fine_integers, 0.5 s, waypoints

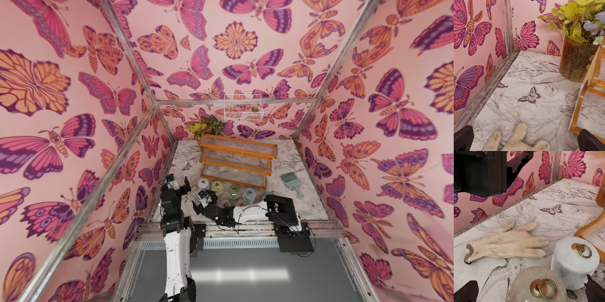R 151 231 146, 69 67 -28, 69 -73 -3, 94. L 220 357 225, 94 22 -27, 23 -97 0, 93. Camera -114 70 893, 63 0 -77, -1 -100 -1
15099,23135,14592,-20489,-7836,-15198,9354,22011,35676,22500,-23785,-2761,-18036,9339

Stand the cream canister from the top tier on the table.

14110,21415,17087,-21887,-8050,-14853,9440,22198,35378,22588,-23811,-2405,-18236,9440
